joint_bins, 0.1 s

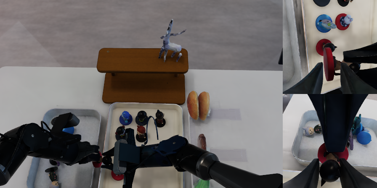R joints 46 108 -65 -89 -32 56, 243 125 132, 5 86 -52, 99 2 14, 24. L joints -10 77 -48 -34 55 8, 248 165 146, 15 -49 -86, -4 -87 49, 21. Camera 5 -12 866, 52 7 -85, 6 -100 -4

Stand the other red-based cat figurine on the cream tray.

128 128 128 128 128 128 0 128 128 128 128 129 128 55
